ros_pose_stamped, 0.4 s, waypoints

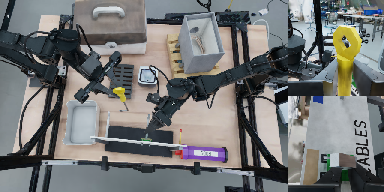R -233 4 237, -72 65 -25, 32 -1 -95, 7. L -146 94 383, -58 -81 -9, -81 58 1, 18. Camera -307 12 942, 27 2 -96, 5 -100 0
right_pose: {position: {x: -0.2332, y: 0.0043, z: 0.2369}, orientation: {x: -0.684, y: -0.395, z: 0.191, w: 0.583}}
right_gripper: {position: 0.0069}
left_pose: {position: {x: -0.1458, y: 0.0938, z: 0.3831}, orientation: {x: 0.340, y: -0.654, z: 0.305, w: 0.603}}
left_gripper: {position: 0.0180}

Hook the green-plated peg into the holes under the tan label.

right_pose: {position: {x: -0.2365, y: 0.0046, z: 0.2298}, orientation: {x: -0.669, y: -0.350, z: 0.240, w: 0.610}}
right_gripper: {position: 0.0000}
left_pose: {position: {x: -0.1458, y: 0.0940, z: 0.3833}, orientation: {x: 0.340, y: -0.654, z: 0.305, w: 0.603}}
left_gripper: {position: 0.0000}
